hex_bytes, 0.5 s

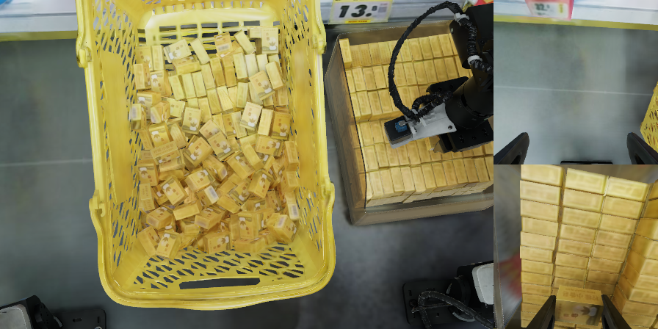R 292 838 291, -14 99 -4, -30 0 95, 43. L -400 691 262, -4 89 45, 100 0 10, 94. Camera 985, 0 96 28, 100 0 0

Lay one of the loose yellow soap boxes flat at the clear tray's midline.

84B7F687377181080897C800800800800800800000
